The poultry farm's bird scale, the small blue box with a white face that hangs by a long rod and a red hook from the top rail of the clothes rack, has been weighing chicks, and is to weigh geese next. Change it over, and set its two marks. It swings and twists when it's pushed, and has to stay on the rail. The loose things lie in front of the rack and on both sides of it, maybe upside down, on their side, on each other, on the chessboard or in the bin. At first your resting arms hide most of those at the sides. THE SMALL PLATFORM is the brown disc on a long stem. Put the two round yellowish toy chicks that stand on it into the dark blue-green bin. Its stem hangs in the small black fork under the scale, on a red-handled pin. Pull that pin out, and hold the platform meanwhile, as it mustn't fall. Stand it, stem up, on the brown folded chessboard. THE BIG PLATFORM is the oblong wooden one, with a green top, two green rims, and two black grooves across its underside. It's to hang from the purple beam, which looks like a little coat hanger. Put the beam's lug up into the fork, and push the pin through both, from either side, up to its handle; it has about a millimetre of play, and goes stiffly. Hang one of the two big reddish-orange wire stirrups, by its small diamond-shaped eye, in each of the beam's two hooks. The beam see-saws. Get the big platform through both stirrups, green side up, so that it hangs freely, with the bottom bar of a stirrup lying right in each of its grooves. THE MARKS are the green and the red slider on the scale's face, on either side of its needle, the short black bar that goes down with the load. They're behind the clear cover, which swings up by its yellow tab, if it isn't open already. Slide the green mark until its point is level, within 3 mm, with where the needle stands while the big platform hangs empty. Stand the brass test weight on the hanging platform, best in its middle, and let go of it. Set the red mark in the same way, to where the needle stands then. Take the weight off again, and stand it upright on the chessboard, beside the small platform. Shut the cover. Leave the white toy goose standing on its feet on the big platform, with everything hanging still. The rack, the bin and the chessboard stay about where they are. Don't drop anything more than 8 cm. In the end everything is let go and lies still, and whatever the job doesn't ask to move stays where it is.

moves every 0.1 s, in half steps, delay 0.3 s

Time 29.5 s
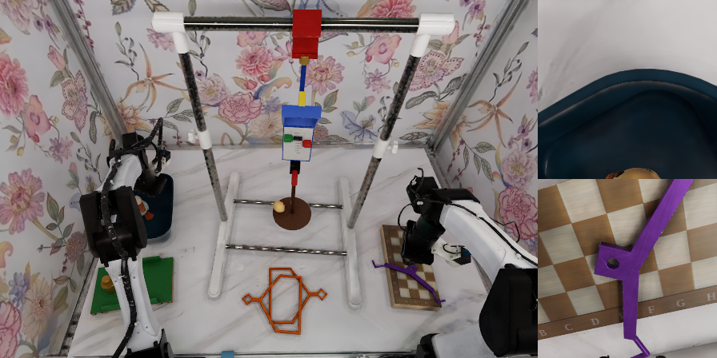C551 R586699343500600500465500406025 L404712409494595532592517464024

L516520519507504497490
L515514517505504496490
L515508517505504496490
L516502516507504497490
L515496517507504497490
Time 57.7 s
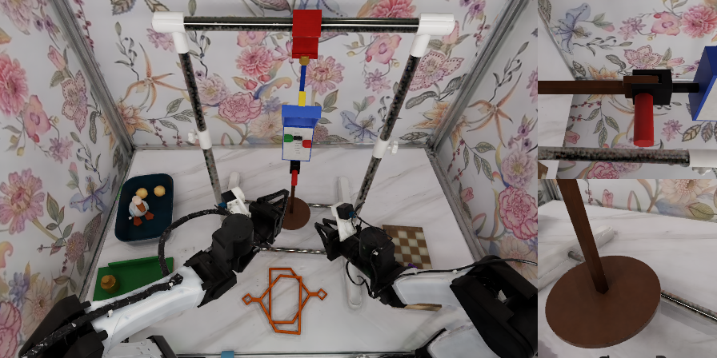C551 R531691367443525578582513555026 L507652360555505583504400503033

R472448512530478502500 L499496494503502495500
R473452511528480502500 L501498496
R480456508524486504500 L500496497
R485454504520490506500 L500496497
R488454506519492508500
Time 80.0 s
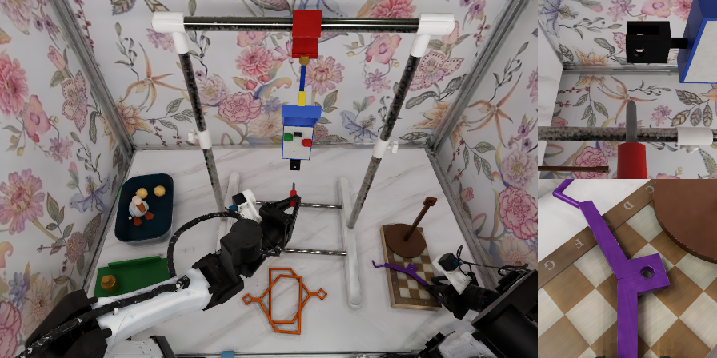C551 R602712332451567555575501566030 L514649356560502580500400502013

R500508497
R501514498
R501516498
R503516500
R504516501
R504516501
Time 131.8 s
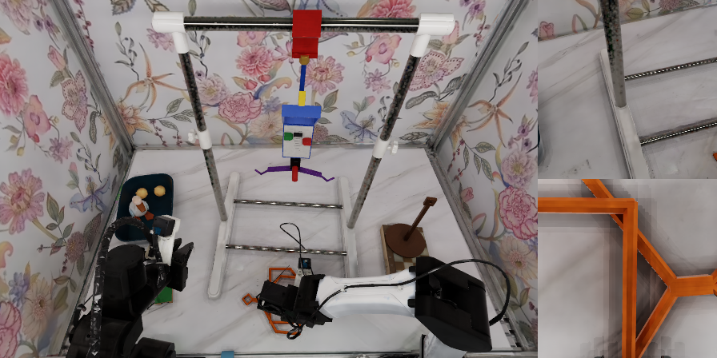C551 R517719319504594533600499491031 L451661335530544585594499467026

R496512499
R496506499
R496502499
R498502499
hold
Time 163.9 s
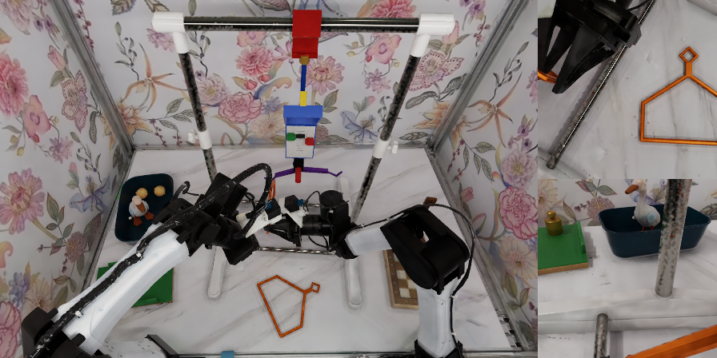C551 R494694367402517513513500599025 L489672338543587524546501411019

L522536464488496531500
R516498499 L521536463488496531500
R532494496 L521538463487496532500
R545488470 L519538462486496531500
R547486443 L519538462486496531500
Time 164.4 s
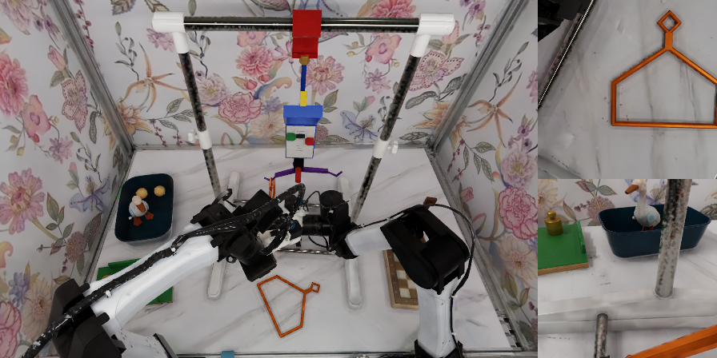C551 R494694367402517513513500599025 L495681330527595514544501410021

R533488428 L519538459487498532505
R520488433 L519538459487498532505
R507496459 L517538458486498534500
R502504477 L516538460486498534500
R495508489 L515538457486498534500
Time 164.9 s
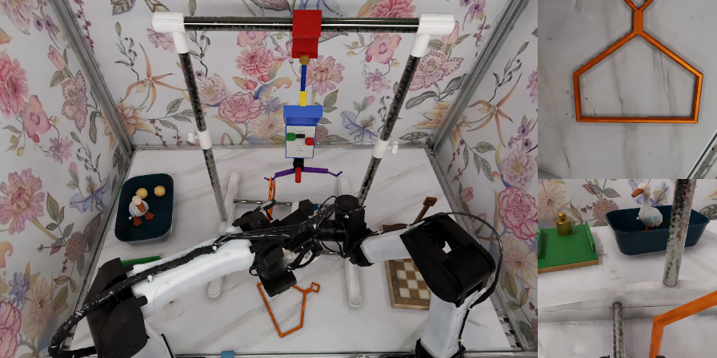C551 R503690360402516514514500599025 L502688323512599505543500410024

R497510491 L514538456486500534500
R497510491 L503526468489498529500
R497510491 L501522471491498528500
R496508492 L498518472492500526500
R497506498 L499520470490500525500
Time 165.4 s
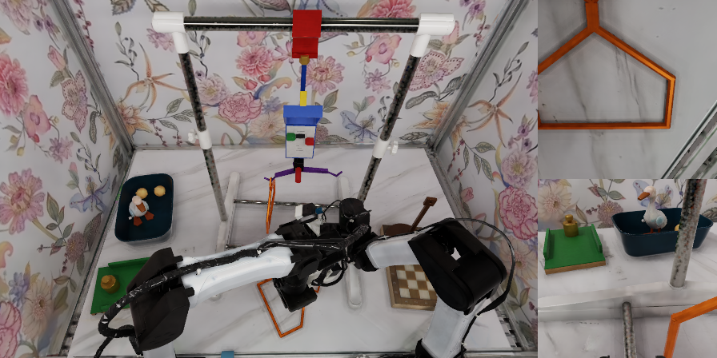C551 R504688358402516514514500599025 L509695316498600498542499409025

R499504502 L495518472491502523500
R500506503 L491516474491500523500
R500506503 L492512477492500521500
R500506503 L494512477492500521500
R500506500 L494514474491502520500
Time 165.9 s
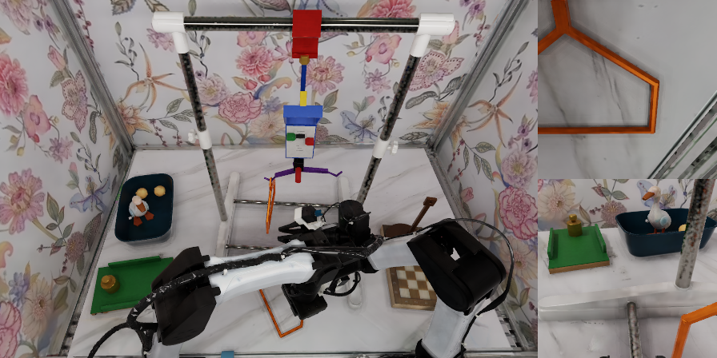C551 R503689356402516513513500599025 L512699312489599494542499409025

R500506500 L491514474491502520500
R500506500 L491514474491502520500
R500506500 L488510479493502517500
R500506500 L485506483494500515500
R500504500 L483504486494500515500
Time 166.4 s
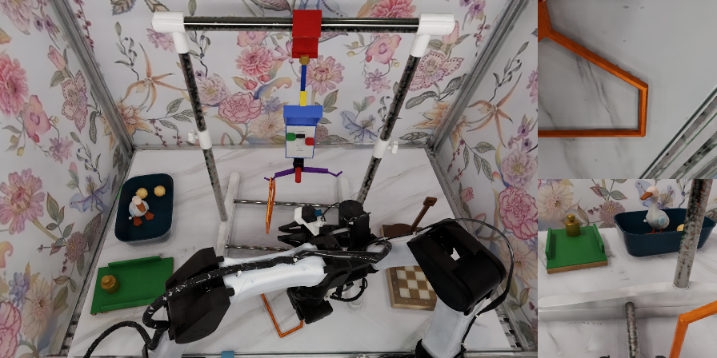C551 R503689357402516513513499599025 L514701310484598492542499409025

L483504486495500514500
L485504487495502514500
L485504487495502514500
L485504490496502512500
L489502492496500509500
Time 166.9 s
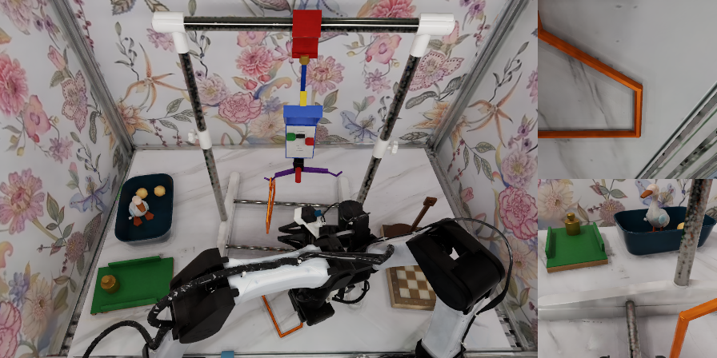C551 R503689357402516513513500599025 L514702309482598491542499409025

L492498497
L497498498
hold
hold
hold
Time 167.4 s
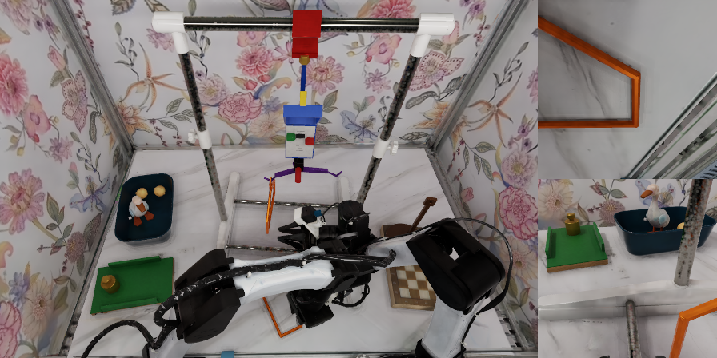C551 R503689357402516513513500599025 L513702308477597489542500409025

hold
L500520497
L497540493
L497562491
L500568490
L505562493
L509554497505498493500
L508542499505498493500
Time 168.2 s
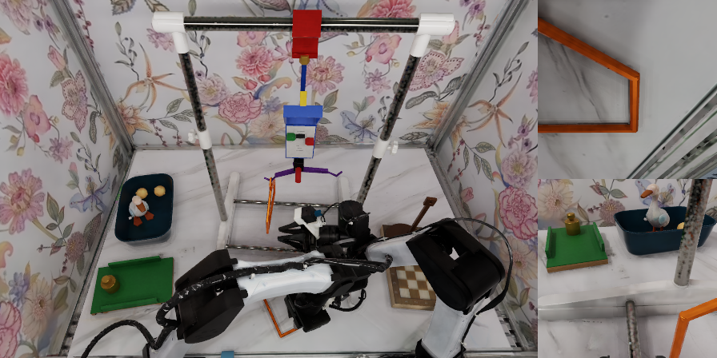C551 R503689357402516513513500599025 L511707306474596488542500409025

L510536500503500495500
L509534501
L506532502
L502532501
L500530500
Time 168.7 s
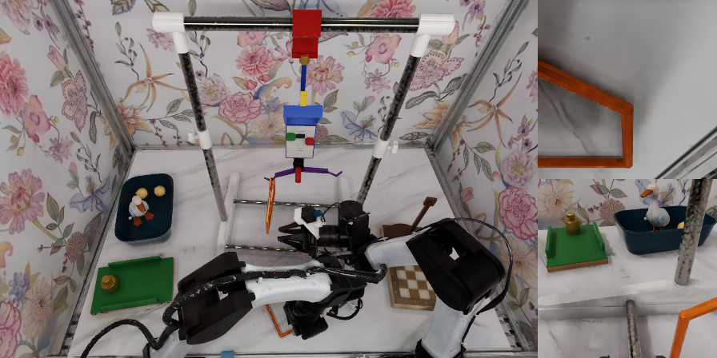C551 R503689357402517513513500599025 L511715305476596488543500410025

L500530500
L500524500
L500518500
L500514500
L500512500
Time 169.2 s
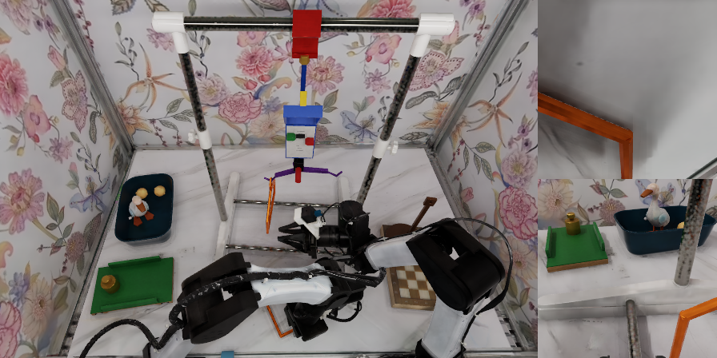C551 R503689357402517513513500599025 L511718305476596489543500410025

L497512500
L497510500
L497508500
L500506500
hold
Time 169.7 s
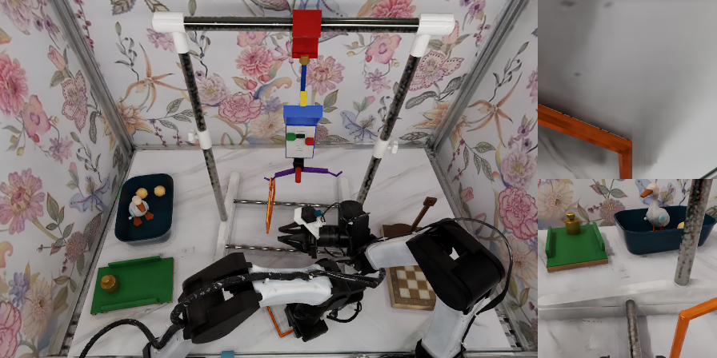C551 R503689357402517513513500599025 L512719305476597489543500410025

hold
hold
hold
hold
L497506500
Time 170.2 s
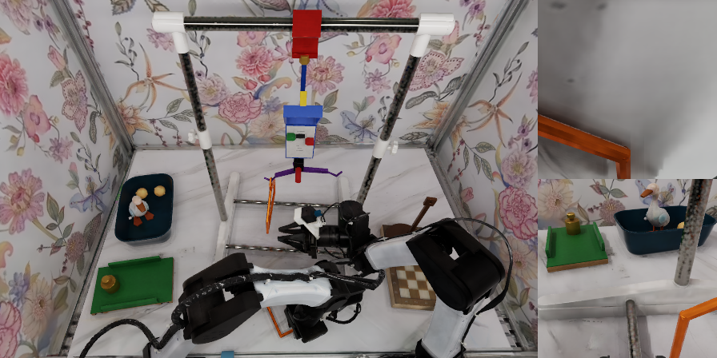C551 R503689357402517513513500599025 L512721305477597489542500409025

L497512500
L499514502
L502516501
L503516502
L503518502
L500500500
hold
L500498500
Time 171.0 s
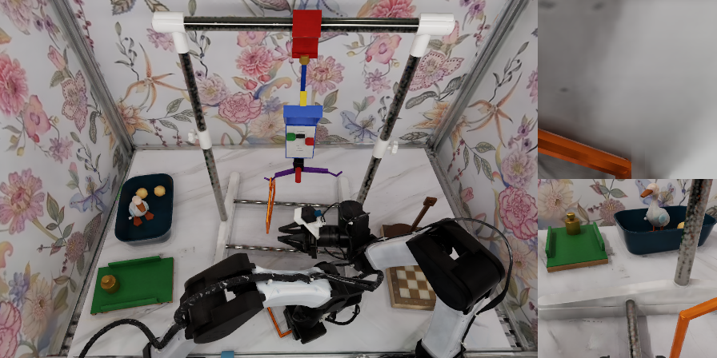C551 R503689357402517513513500599025 L511722305476596489542500409025

hold
L500496500
L500494500
L500492503
L500490503
L500490503
L502488501
L503488502
L503488502500500497475
L503488502500500497475
L503488502500500497490
L503488502501500498494
L503488502501500498494
L503488502501500498494
L503488502
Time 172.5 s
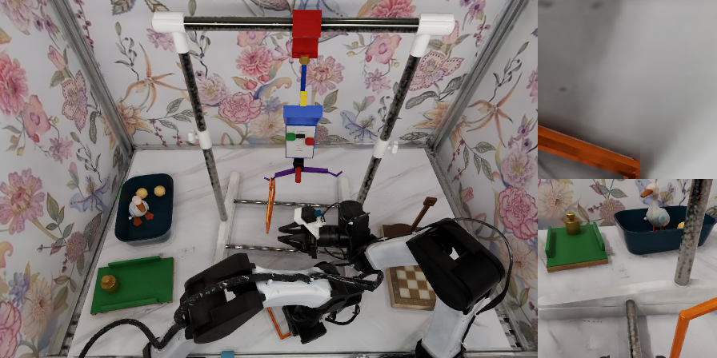C551 R503689357402517513513500599025 L511722305476596488542500409007

L503488502
L503490502
L502492501
L502494501
L502494501
L502494501
hold
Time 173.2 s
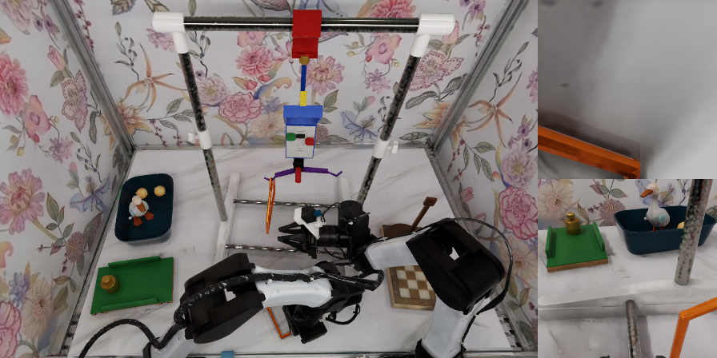C551 R503689357402517513513500599025 L511722305476596488542500409007

hold
hold
hold
R516486501500504497500 L500478500
R532472503498510496500 L500454500
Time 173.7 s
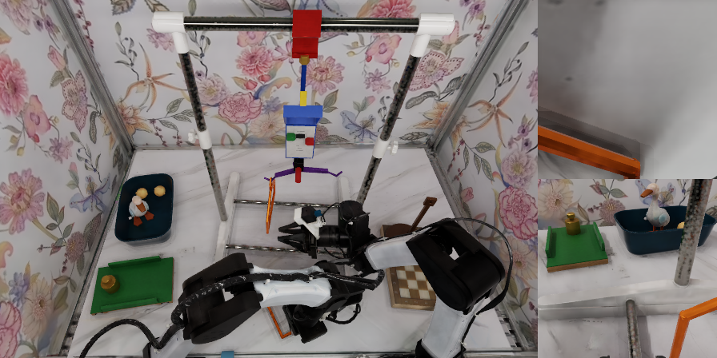C551 R503689357402517513513500599025 L512721305476597489542500409007

R549454503499514494500 L505426506502502494494
R561446506499518494500 L508410510502502490494
R568454508496520492500 L506430516503504482494
R568466508492522490500 L507454522502506480494
R567474505489522488500 L507478525503506478494
R565476504489522488500 L512492525503508478494
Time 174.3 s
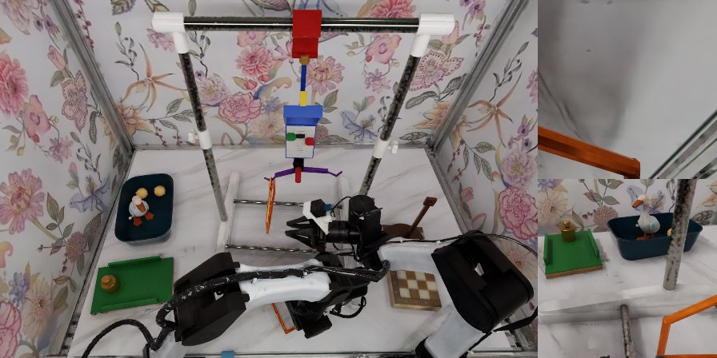C551 R509681357403517518518499598025 L514710306482598491542499409007

R565476504489522488500 L519496525504508473494
R564474506490520486500 L528494527505508469494
R563468507492520487495 L533492530505508465494
R564460510494520488495 L535490530506510463494
R562456509494520488500 L538490529506510463494
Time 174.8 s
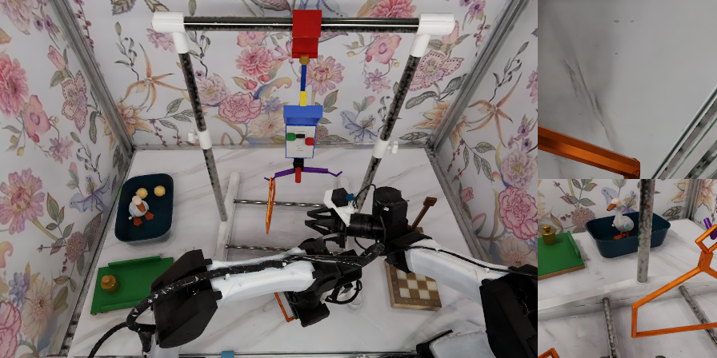C551 R521672358407521529530501595025 L515702310495600494540497408007

R563456507494520488500 L543488530507510461494
R563456505492520490500 L544488531506510460494
R564458503492520490500 L544486531506510460494
R564458503492520490500 L544486531507510461494
R564456503494520488500 L545484529507512461494
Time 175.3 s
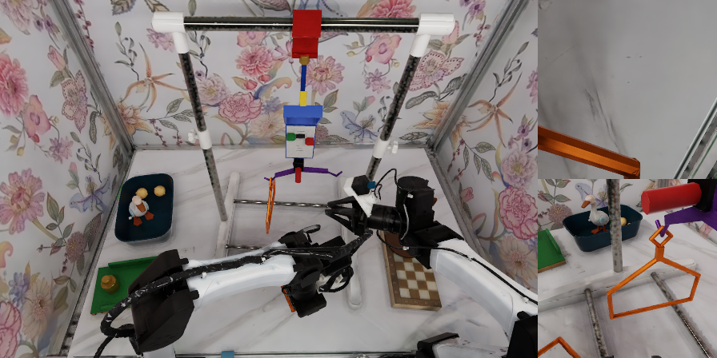C551 R533663359412527539541502591021 L518699315513599498536493407007

R564456503495520489500 L545482529509512460494
R563456500495520489500 L548480533508512457494
R564456499495520489495 L549476534509512455494
R564454499492518490495 L552474534509512455494
R563454497494518491500 L552472534510512454494
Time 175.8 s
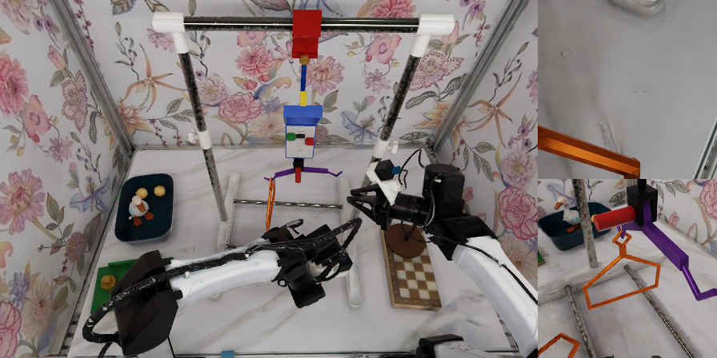C551 R545653361419532549552502585021 L521696320531595501532490406007

R558460497494516491500 L552472531512514455494
R536480494493510493500 L550470533512514455494
R520496492493506495500 L552466531512514455494
R509506494493502495500 L552464534513512453494
R507506497 L550462533513512453494
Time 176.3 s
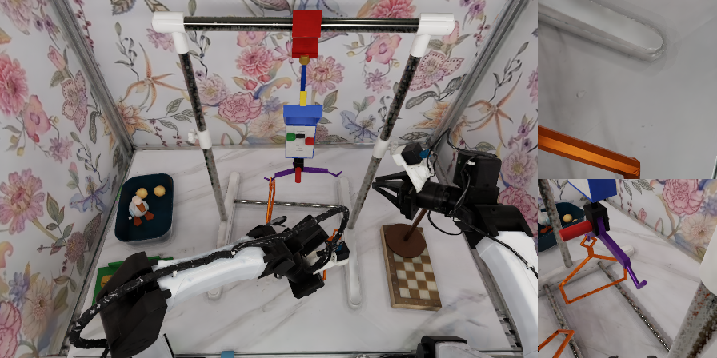C551 R557642362427536558562501578017 L525693325548588502527487405007

R507502500 L550460533514514451494
R508498503 L552456534515514450494
R508494503 L552454534515514450494
R505496503 L550450533517514448494
L550448533518514449494
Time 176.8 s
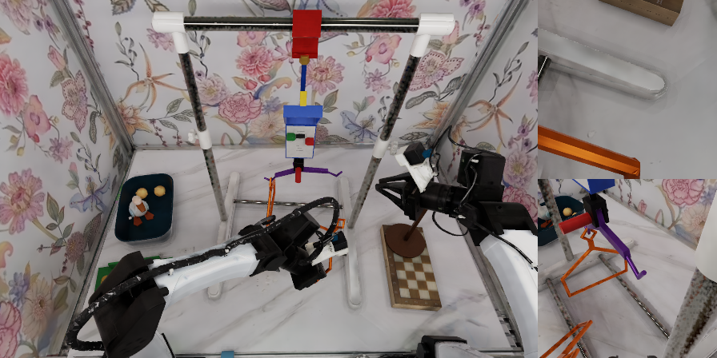C551 R557643361427539557562503578017 L529690329562578503523486404007

L547450530517514451494
L547450530517514451494
L544454531516514453494
L543460532516514453494
L543466532515514454494
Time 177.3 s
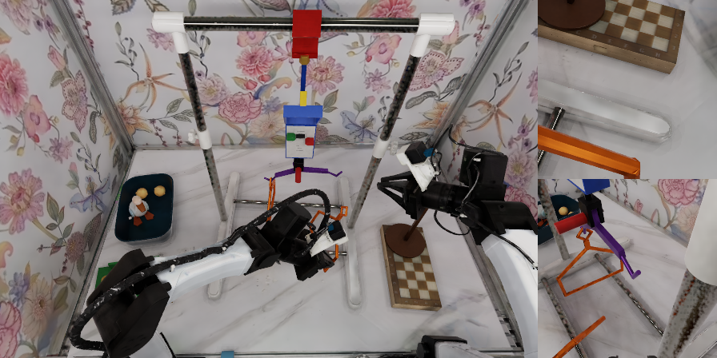C551 R558643362429540558563501577017 L535685335579561505517486402007

L542470531512512455494
L538466529513512453494
L537462528515512454494
L535462527515512454494
L532462527516512455494
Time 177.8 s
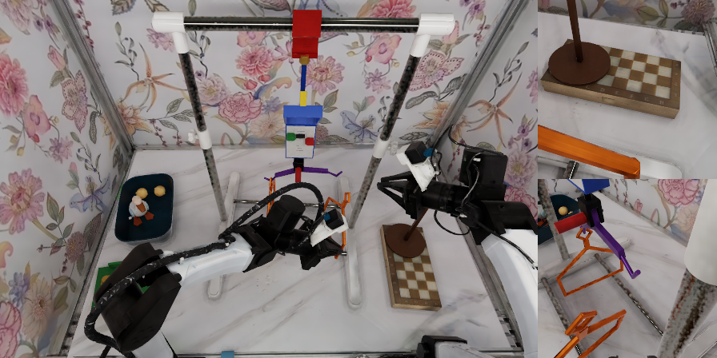C551 R558643362429540558563501577017 L540680340590543504510489401007

L529462525516512455494
L527460524516512455494
L527458524518512454494
L523462533517512458494
L519464543516510463494
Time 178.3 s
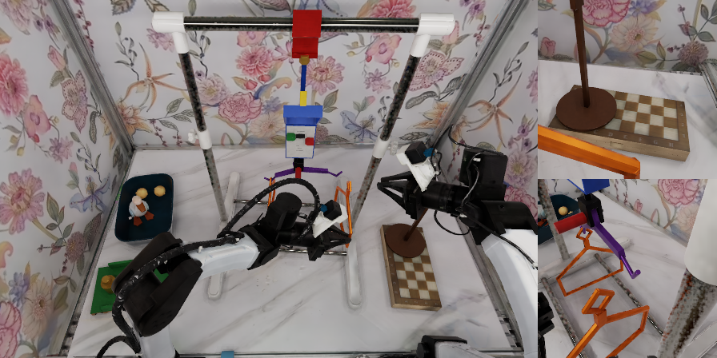C551 R558643362429540558563501577017 L545676345596526503506490401007

L515460545517508468494
L512462532517508473494
L508470523515508479494
L506482519514508483494
L503492519512506486494
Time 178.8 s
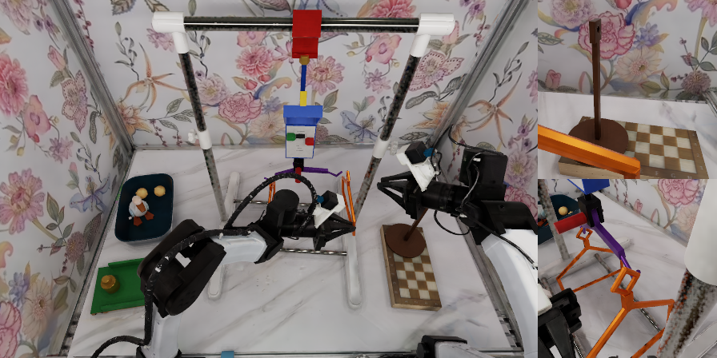C551 R558643362429540558563501577017 L549674353600509501502492400007

L502496521512504489494
L502498521511504491494
L502496521511504491494
L503498519511504491494
L502502514510504492494
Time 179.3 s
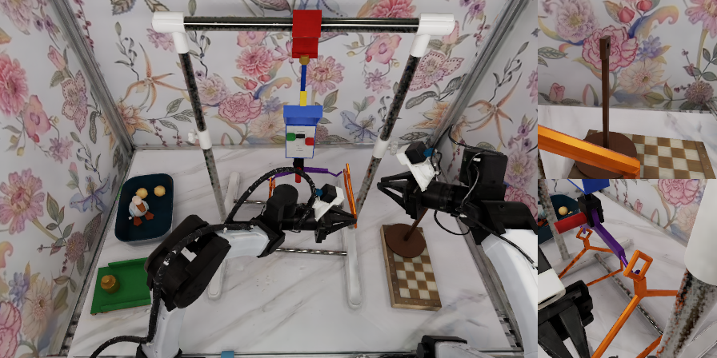C551 R558643362429540558563501577017 L550672357600505500501493400007

L501504508510504492494
L501502506510506492494
L501502506508504491494
L501502506508504491494
L501502506510504492494
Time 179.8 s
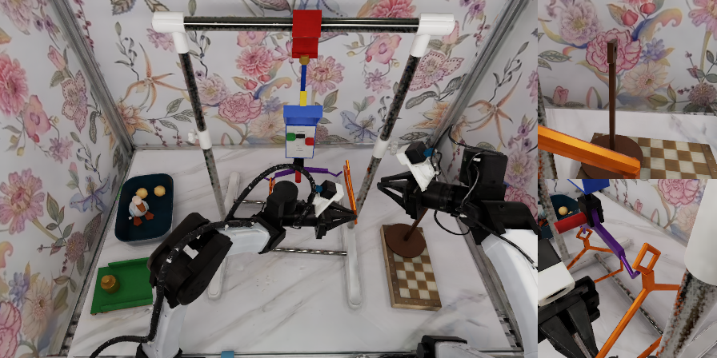C551 R558643362429540558563501577017 L550672359600504500501494400007

L499498504510504492494
L500488503510502492494
L501482498510502492494
L501484498506500495494
L501492498
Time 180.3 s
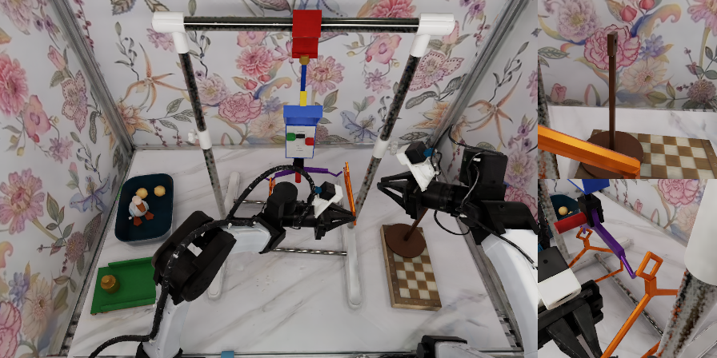C551 R558643362429540558563501577017 L550674360600504499499494400007

hold
hold
hold
hold
L500508500
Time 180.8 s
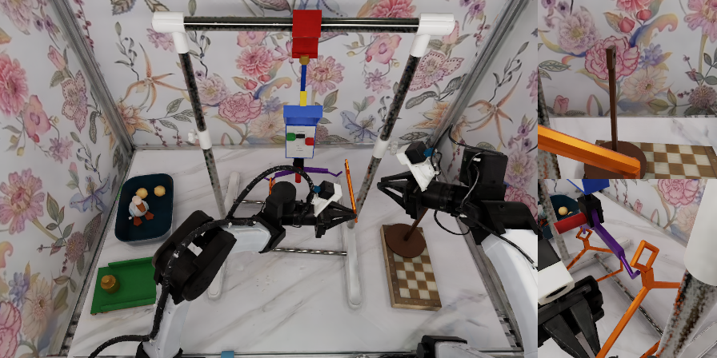C551 R558643362429540558563501577017 L550672360600501498498498400007

L498514499
L498518499
L498524499
L497530498
L497534498
L495530497
L495526497
L495522497
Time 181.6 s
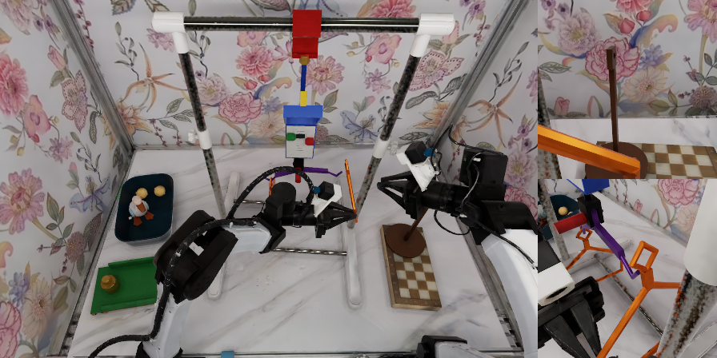C551 R558643362429540558563501577017 L550672360600500498498499400007

L497522498
L497522498
L497520498
L498514499
L498506499
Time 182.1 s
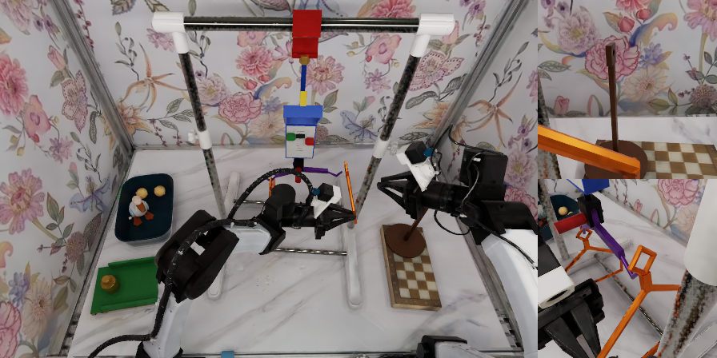C551 R558643362429540558563501577017 L550674360600500498498499400007

hold
hold
hold
hold
L497504500
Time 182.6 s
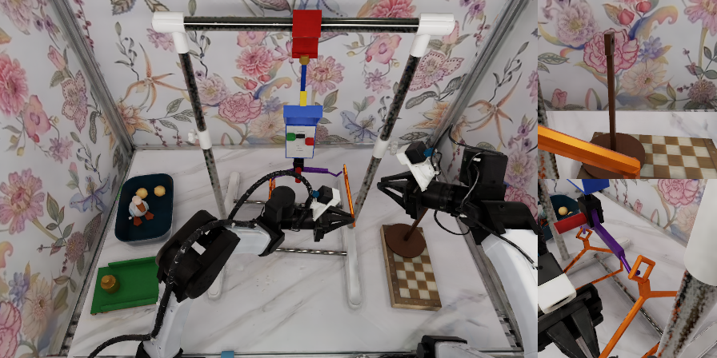C551 R558643362429540558563501577017 L550676359600501498498497400007

L493512503
L491516503
L489518505
L488518506
L488514506
L488514504
L488514504
L489514502
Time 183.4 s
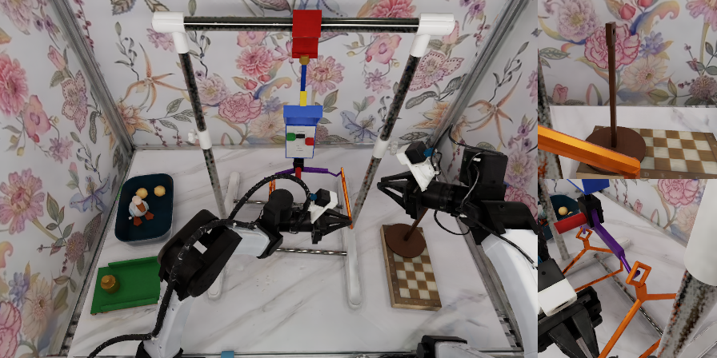C551 R558643362429540558563501577017 L549679360600501499499497400007

L489514502
L489518502
L490522500
L482528502501498508494
L474530502500492517494
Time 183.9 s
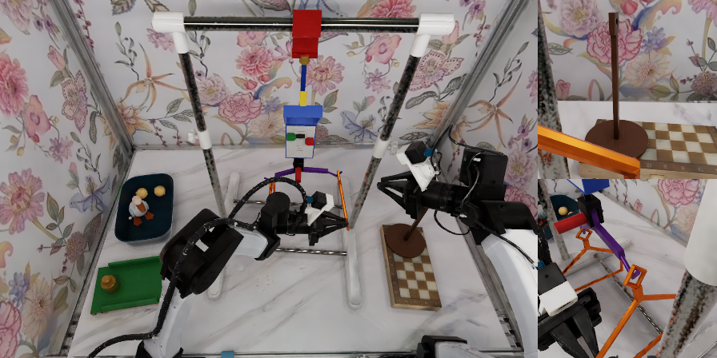C551 R558643362429540558563501577017 L547682360600501500500497400007

L468528500500488524494
L469518503499486526494
L472502505501488523494
L475500507501488520494
L479506505499490516494
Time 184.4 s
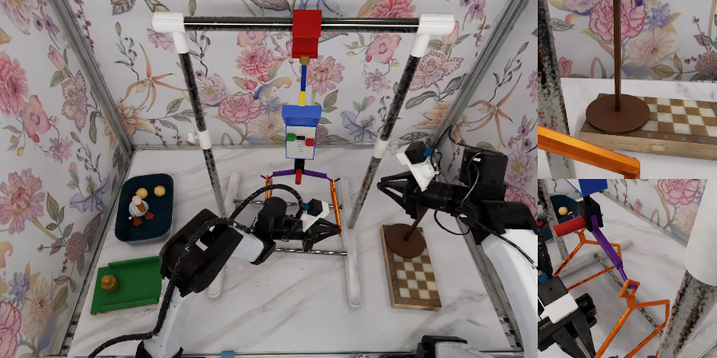C551 R558643362429540558563501577017 L543690360600509503503496400007

L479510502499492516494
L480508501499492516494
L479502502499492516494
L477500501499490516494
L482496502498492513494
